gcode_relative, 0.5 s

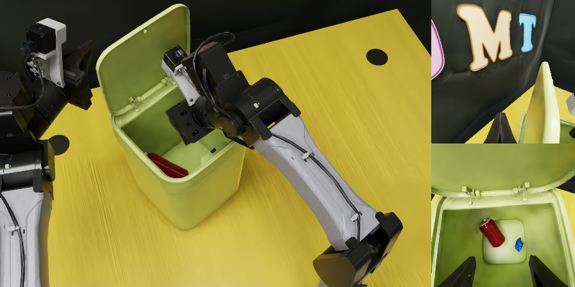R 388 -74 323, 59 25 -77, 36 -93 -3, 62. L 475 62 449, 71 -70 -1, -70 -71 1, 0. Camera -80 32 1054, 46 -16 -87, -32 -95 0

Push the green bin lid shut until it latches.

T1 G91 G1 X0.3 Y0.4 Z0.0 A0.0 B-0.3 C0.1 S61.6
T2 G91 G1 X-0.5 Y0.0 Z-1.9 A0.0 B0.3 C0.0 S0.0
